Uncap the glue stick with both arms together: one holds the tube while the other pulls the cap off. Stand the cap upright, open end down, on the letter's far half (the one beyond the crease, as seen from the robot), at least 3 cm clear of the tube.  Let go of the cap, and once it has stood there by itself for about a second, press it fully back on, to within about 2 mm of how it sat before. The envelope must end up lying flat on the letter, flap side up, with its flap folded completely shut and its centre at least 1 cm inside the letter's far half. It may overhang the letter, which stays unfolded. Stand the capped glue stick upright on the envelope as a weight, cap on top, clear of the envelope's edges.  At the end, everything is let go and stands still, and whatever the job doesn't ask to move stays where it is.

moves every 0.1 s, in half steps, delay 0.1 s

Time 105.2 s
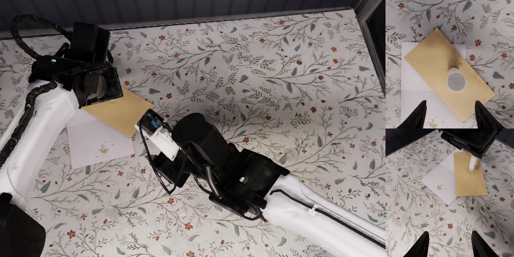C571 R483652293434565538554506584053 L447665332489592539596500528059

L487468455
L488480463
L488476467
L488468471
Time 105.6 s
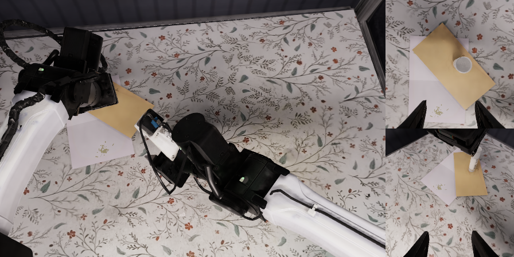C571 R483652293434565538554506584053 L446662326489592538596500528059

L490462473506496498500
L490464473506496498500
L488466473504496500500
L490472477
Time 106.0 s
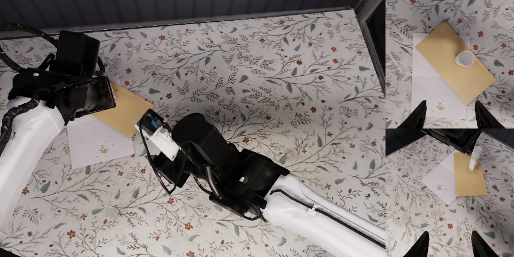C571 R483652293434565538554506584053 L446660324489592539596500528059

L491476483
L491478483
L491478485
L491478485
L491478485
